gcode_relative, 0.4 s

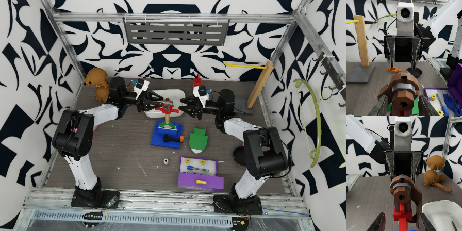R 346 -56 261, 12 99 -1, 99 -12 -2, 38. L 357 40 262, -12 -99 0, -99 12 2, 38. Camera -169 -36 925, 56 2 -82, 4 -100 0

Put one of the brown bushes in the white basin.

T1 G91 G1 X2.9 Y10.7 Z-0.5 A0.0 B0.1 C-0.5 S37.6
T2 G91 G1 X0.1 Y5.1 Z0.2 A0.0 B0.0 C0.0 S0.0
